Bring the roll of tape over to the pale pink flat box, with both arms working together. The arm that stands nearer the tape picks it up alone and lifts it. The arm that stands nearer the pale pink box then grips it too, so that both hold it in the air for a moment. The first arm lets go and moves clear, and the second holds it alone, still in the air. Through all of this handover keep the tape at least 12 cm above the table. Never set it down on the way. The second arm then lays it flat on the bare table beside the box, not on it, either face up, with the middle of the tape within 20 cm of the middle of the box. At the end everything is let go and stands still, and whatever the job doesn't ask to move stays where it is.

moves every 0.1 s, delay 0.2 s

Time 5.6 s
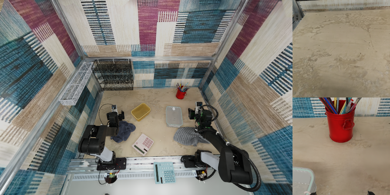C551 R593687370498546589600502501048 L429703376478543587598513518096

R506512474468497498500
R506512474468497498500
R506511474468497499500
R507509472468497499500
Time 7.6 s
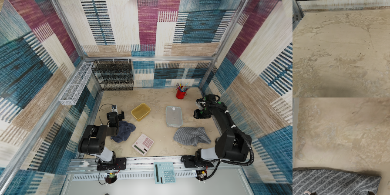C551 R601690356498596526600500505048 L429703376478543587598513518096

hold
hold
hold
R508501491501503500500
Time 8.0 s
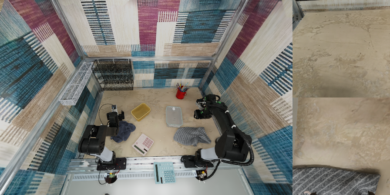C551 R601690355499597525600500506048 L429703376478543587598513518096

R516502481502506500500
R523504470503510499500
R523505463504510499500
R521504465505509499500
R522505467505509499500
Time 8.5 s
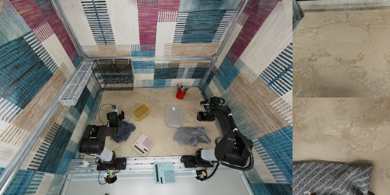C551 R607690349502597526600499497048 L429703376478543587598513518096

R522506468505509500500
R519507470506508501500
R518507470506507501500
R518507470506507501500
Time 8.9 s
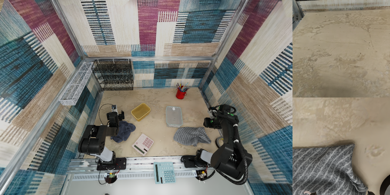C551 R618691335509596528598497480048 L429703376478543587598513518096

R517506472506506500500
R517507471506506500500
R516507472507505500500
R516507474507505501500
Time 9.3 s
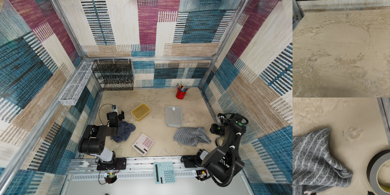C551 R625692325513595530595497469048 L429703376478543587598513518096

R508505485506501501500
R505505491506499501500
R503505493505498501500
R505506491505500501500
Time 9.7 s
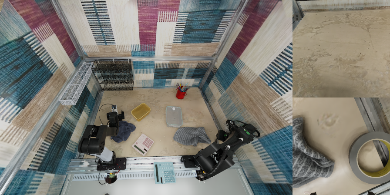C551 R632693315517594531591497459048 L429703376478543587598513518096

R504506492505500501500
R501507495505500501500
R500507498504499501500
R500507499504499501500
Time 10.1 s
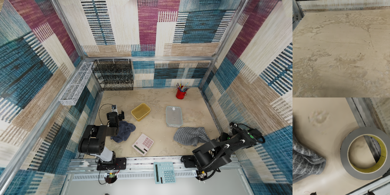C551 R635693310519593532590497456048 L429703376478543587598513518096

R501506499504500501500
R501506498504500501500
R500506499504500502500
R498506502504499502500
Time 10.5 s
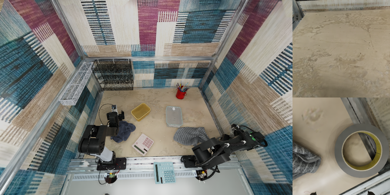C551 R637694308520593532589497454048 L429703376478543587598513518096

R496505504504498502500
R495504506504498501500
R495504505504499501500
R495504505504499501500
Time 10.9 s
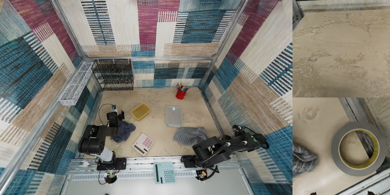C551 R638694307519592533589498454048 L429703376478543587598513518096

R495504505504499501500
R496503504503499501500
R498500503
R500499502
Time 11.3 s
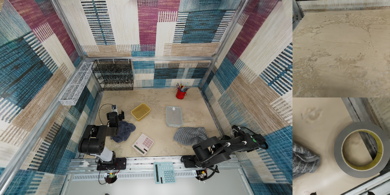C551 R637695307518592534589500454048 L429703376478543587598513518096

hold
hold
hold
hold
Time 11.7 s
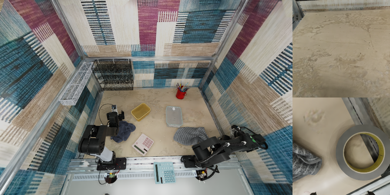C551 R636695308518591536589500455048 L429703376478543587598513518096

R501514505
R502528510
R503529510
R508531512
R515529514500502497500
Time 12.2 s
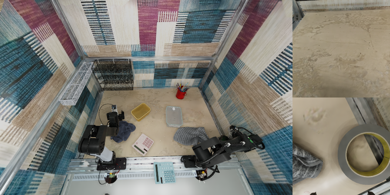C551 R635701309516592536590502456048 L429703376478543587598513518096

R515532514499502497500
R514522510499503497500
R516517509499503496500
R515514508499503495500
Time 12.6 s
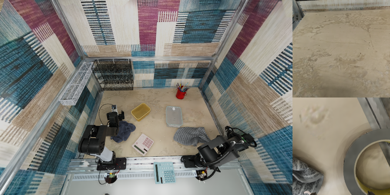C551 R636712314514592537590504457048 L429703376478543587598513518096

R512517507499502497500
R509516505498503498500
R509513504498503498500
R508511504498502498500
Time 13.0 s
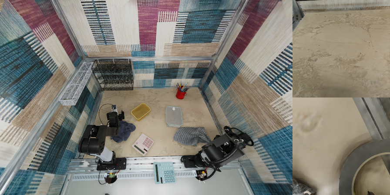C551 R638716316516591538590502456048 L429703376478543587598513518096

R507511503498502498500
R506511503498502498500
R505511503
R505509502
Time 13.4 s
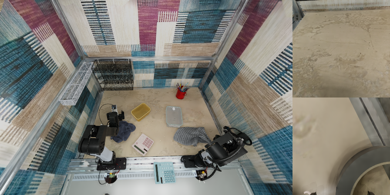C551 R639719317517591538590502456048 L429703376478543587598513518096

R505506501
R504504500
R503503499
R502504499
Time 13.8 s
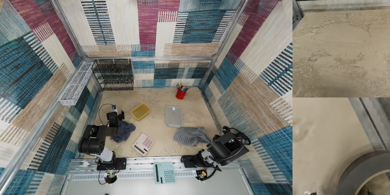C551 R640721318518591538589501455048 L429703376478543587598513518096

R501504498497501501500
R501503498
R501501499
R502499500
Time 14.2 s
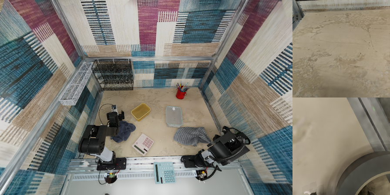C551 R640722318518591537589501455048 L429703376478543587598513518096

R502499500
R502499500
R502499500
hold
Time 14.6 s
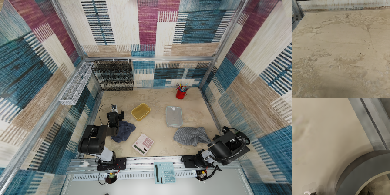C551 R640722318518592536589500454048 L429703376478543587598513518096

hold
hold
hold
R500499501501500500460 L500500500500500500460
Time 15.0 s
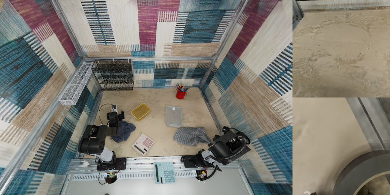C551 R641722318518592535589500454048 L429703376478543587598513518096

R500499501501500499460 L500500500500500500460
R500499501501500500471 L500500500500500500470
R498500500501500500481 L500500500500500500491
R498500500501500500481 L500500500500500500495
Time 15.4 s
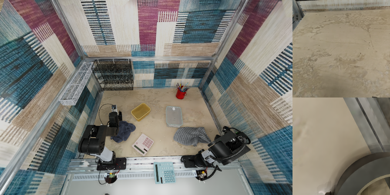C551 R641722318519592535589500454020 L429703376478543587598513518053

R499500500501500500481
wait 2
R497487502 L505496502501502496500
R495473503501499501490 L511491504503503491500
R491460505501499503490 L516487506504505487500
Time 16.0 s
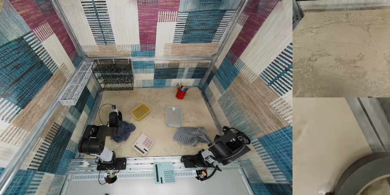C551 R641722318518592535589500454020 L429703376478543588598513518049

R489453508502498504490 L519483508506506484500
R484454508501498506490 L520481510506506482500
R472461507501498511490 L522480511506507481500
R465465508501498514490 L523478510506507481500
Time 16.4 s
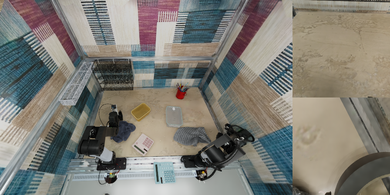C551 R640710319518591537589501455020 L432702376486543589599502514049

R461468509501497515490 L523478509505507481500
R458470511502497516490 L524478508505507481500
R456473512502497516490 L524478507504507481500
R455474512502498516490 L524479506504508481500
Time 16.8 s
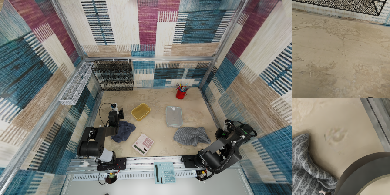C551 R631700322508592539590510458020 L438698378498541591598485509048

R455476513502498517490 L525478505503509481500
R455476514503498517490 L525478505503509481500
R456477514503499517490 L525477505503509481500
R455477515503499517490 L526477504503509481500
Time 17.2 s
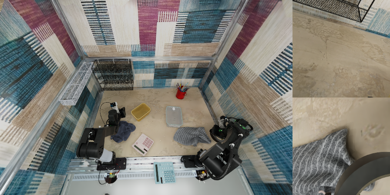C551 R619694327493591541589524462020 L443695379511538592595468502048

R455475515504499517490 L526476503502510481500
R456475516504499517490 L526475502502510481500
R457475516504499517490 L526473501502510481500
R456475517504499517490 L526475500502511482500
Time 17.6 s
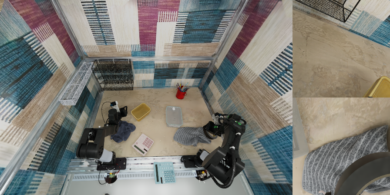C551 R605689331477588542586539467020 L449692380524535590588452496048

R457475517504499517490 L526476499501511482500
R457474518505499517490 L525475499501511482500
R459473520506500517490 L526473498501511482500
R460472521506500516490 L525473498501512482500
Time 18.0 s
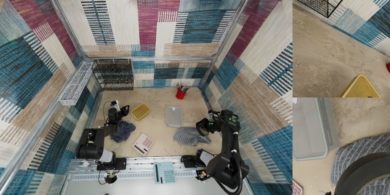C551 R591685335462582542580552470020 L455689379536532587578438491048

R460471523507500517490 L525473497501512483500
R459471523507499517490 L525473496501512483500
R460470524507499517490 L524474495501512483500
R459471524507499517490 L524475494500513484500
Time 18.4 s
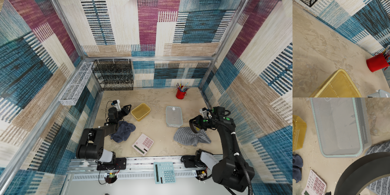C551 R578680339448574542571565473020 L461686378549528583565426486048

R459471524507499517490 L523476493499513484500
R459472524507499517490 L523478493498513485500
R459474524507499517490 L523480492497514485500
R458475523506499518490 L523481491496514485500
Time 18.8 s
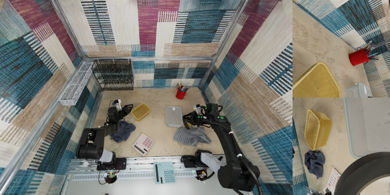C551 R565674344437564543562576478020 L466682376561522577552416483048

R458475524506499518490 L522482490496514486500
R458474525506499518490 L521484489495514486500
R458472526507499518490 L521485488495515487500
R458471526508499517490 L520486488494515487500
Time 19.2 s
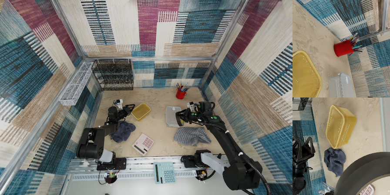C551 R552670348426553542550585481020 L472679373571517568538409483048

R458470526509499518490 L519486487494515488500
R458469526509499518490 L519486486494515488500
R459469526509499518490 L518486485494516489500
R459467527510500518490 L517487484493516489500
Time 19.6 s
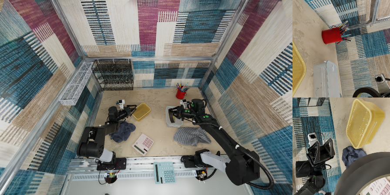C551 R539666353418540540536592484020 L476678370581512558524404487048

R459466526511500518490 L516488484492516490500
R462465525511501517490 L515488484493515491500
R473467521511502514490 L512490488495512493500
R478466520511503513490 L510491489496511495500
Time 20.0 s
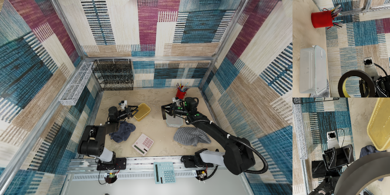C551 R525663358411527537523596485020 L480676365588508546513401493048

R480464519512503513490 L508492491496510496500
R479465518512502512490 L508493491497509496500
R481466517511502511490 L507494493497508497500
R485466516511503510490 L506495494498507497500
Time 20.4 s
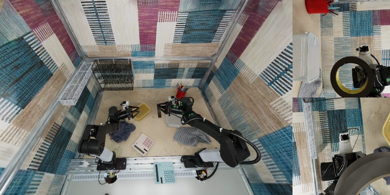C551 R517661361408518536514598487020 L483675362593505536507400498048

R488467515511503509490 L506495495498506498500
R489470513510503508490 L505496496498506498500
R489472513510503508490 L505496496499505498500
R489473512510503508490 L505496497499505498500
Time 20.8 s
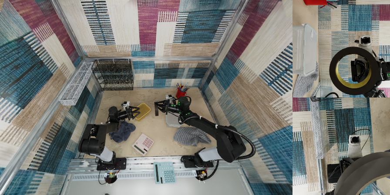C551 R514658363407512536509599488020 L484674360594505532505400501048

R489473512509502507490 L505495497499504498500
R492474511509503506490 L504496498500504499500
R495474510509503506490 L503496499500503499500
R497476508509503505490 L503497500
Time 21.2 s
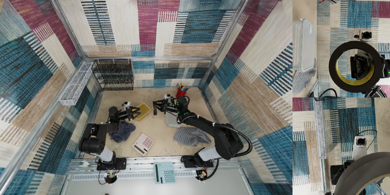C551 R511657364407509535506599489020 L485674359595504529503400503048

R497478508508503504490 L502497501
R497480508508503504490 L502497501
R497480508508503504490 L502497501
R498482507507503504490 L502497500
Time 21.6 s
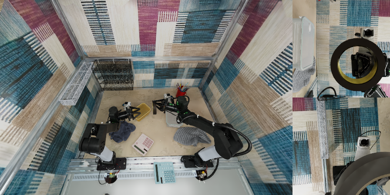C551 R511656365407508536504599490020 L485674359596503528502400503048

R499487505505502503490
R499493503503501501490
R499498502
hold
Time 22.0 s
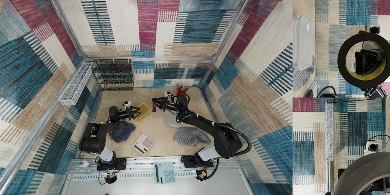C551 R510651366408502538501600496020 L485673359596503527502400503048

R500503499
R500502499
R500502499
R500502499
R500502499
R500502499
R500502499
R500502499
R500502499 L513498506500504500500
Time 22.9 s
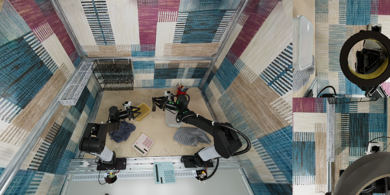C551 R510651367408502538501600497020 L485673359596503527502400503048

R500502499 L527496511500509499500
L525498510500508499500
L528502508498504500500
L529503505
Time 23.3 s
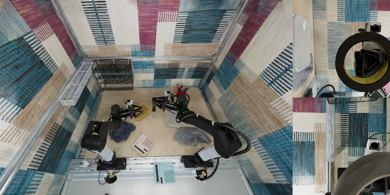C551 R510651367408502538501600497020 L491672361598502522502400501048

L534501508
L524503509
L517506511499496501500
L514506511499496501500
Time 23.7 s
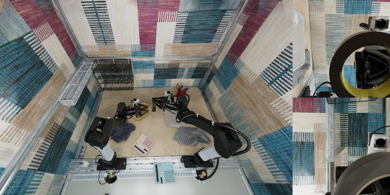C551 R510651367408503538501600497020 L501671362599501515501400501048

L515505510499496501500
L515504508499497501500
L511504508499497501500
L508505508499497501500
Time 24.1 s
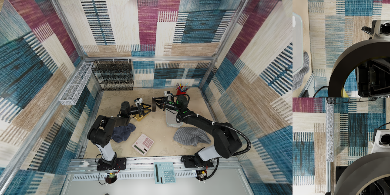C551 R510651367408503538501600497020 L507671363599502517501400502048

L508506507
L508506506
L508505506
L506505506
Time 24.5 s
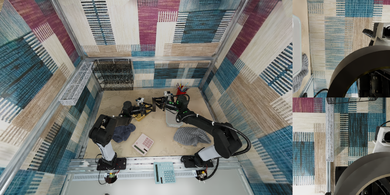C551 R510651367408503538501600497020 L510671365598502517501400502048

L503504505
L501505504
L500505503
L500505503
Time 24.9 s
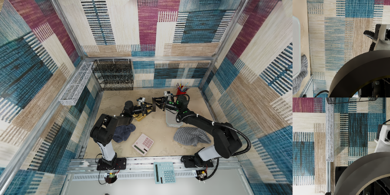C551 R510651367408503538501600497020 L512671365598502518501400502048

L500505503
L500504502
L500503501
hold
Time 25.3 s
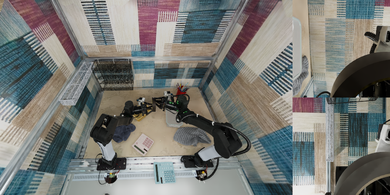C551 R510651367408503538501600497020 L512672366598503519502400503048

hold
hold
L500500500500500500460
L500500500500500500460
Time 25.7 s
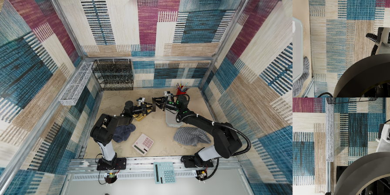C551 R510651367408503538501600497020 L512672366598503519502400503048

L500500500500500500470
L500499499500500500482
L500499499499500499482
L500499499499500499482
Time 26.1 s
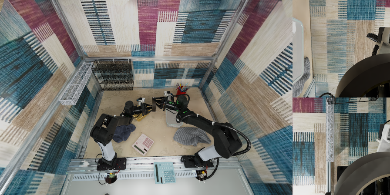C551 R510651367408502539501600497020 L512673366598503519503400502019

hold
hold
hold
hold
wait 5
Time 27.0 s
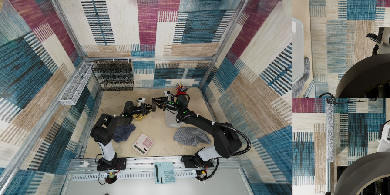C551 R510651367408503538501600497020 L512673366598503519503400502019

R500500500501500500526
R500500500501500500526
R500500500500500500522
L500499501503500501490
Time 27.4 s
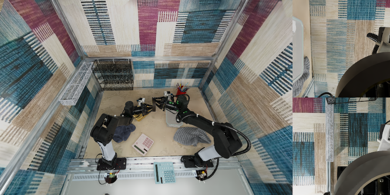C551 R510651367408503538501600497033 L512673366598503519502400504019

L500499501504500501490
L500499501504500501490
R513499495 L500499501504500501490
R527499490 L500499501503500501490
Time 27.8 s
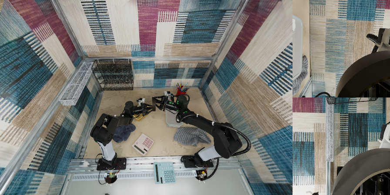C551 R510651367408502538501600497044 L512673366598502519501400505018

R537490489500503500500
R542482493500505500500
R539479495498506500500
R527490497496504499500
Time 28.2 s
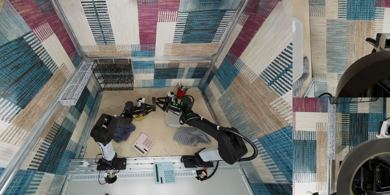C551 R517648363408501540500600499044 L512673366598503519502400502018

R524493501494505498500
R524491504492507498500
R530482506493510498500 L500498500
R524478504496508499500
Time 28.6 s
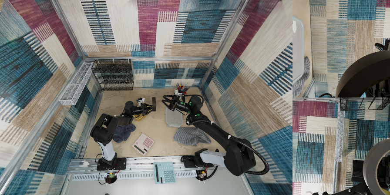C551 R528641362411500546500600501044 L512673366598503519503400502018

R524472504497508500500 L499501499501501502490
R526474506496510499500 L499502498502502505490
R532471509495512499500 L499503497503503507490
R526476507496510500500 L499501495504503506490
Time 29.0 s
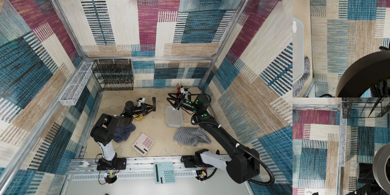C551 R535632361415500552500600501044 L512674366598505519504400503018

R517487506496507500500 L499503491506506511490
R508501506494504500500 L498507489508508516490
R505505508494503499500 L498509487510510520490
R505502508495503500500 L497514485510511522490
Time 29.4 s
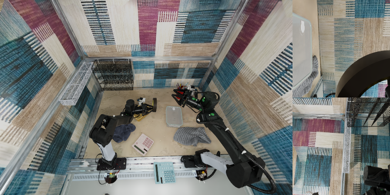C551 R540625361418499557500600501044 L512675366598514517514401498018

R505500508496503500500 L496520482509512524490
R505498508497503500500 L495525480507512525490
R504499507498503500500 L494526480507511526490
R503501506498502500500 L494525478508511526490
